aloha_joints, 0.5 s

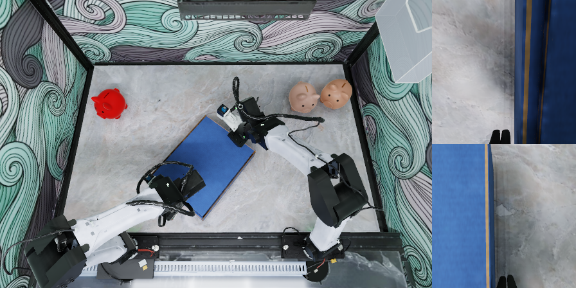R joints 30 113 76 -24 -8 -19, 398 -51 65, 35 36 -86, 76 -65 4, 0. L joints -52 83 47 -58 -8 -104, 145 154 52, 7 13 -99, 78 -62 -3, 0. Camera 39 10 893, 35 0 -94, 0 -100 0
[-0.913, 1.442, 0.813, -1.009, -0.131, -1.823, 0.00, 0.523, 1.972, 1.330, -0.427, -0.147, -0.329, 0.00]

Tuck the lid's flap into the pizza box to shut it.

[-0.916, 1.398, 0.776, -0.994, -0.130, -1.827, 0.00, 0.479, 2.017, 1.401, -0.477, -0.214, -0.373, 0.00]
